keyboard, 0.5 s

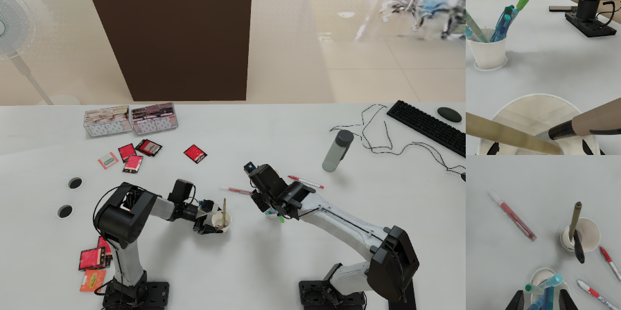R 101 815 420, -14 81 57, 80 -25 54, 32. L -39 935 354, 93 30 -20, -20 -1 -98, 63. Camera 976, 0 82 57, 100 0 0

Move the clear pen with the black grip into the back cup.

R> a44 f8 s42 i3 q9 l3 L> x2
